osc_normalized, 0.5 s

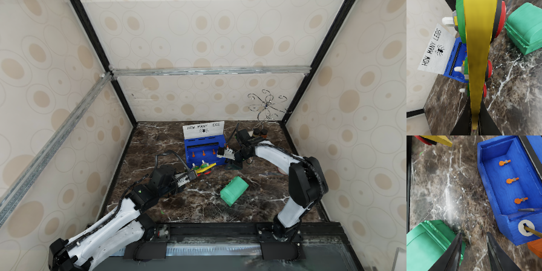R 301 -82 122, 2 55 -84, 99 -13 -6, 40. L 212 131 186, 64 -49 -59, -76 -36 -54, 8. Camera -135 40 883, 65 1 -76, 0 -100 -1

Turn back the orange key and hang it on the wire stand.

[0.007, 0.002, 0.002, 0.003, -0.008, -0.001, 0.14, 0.066, -0.040, 0.103, -0.347, 0.161, 0.375, 1.00]
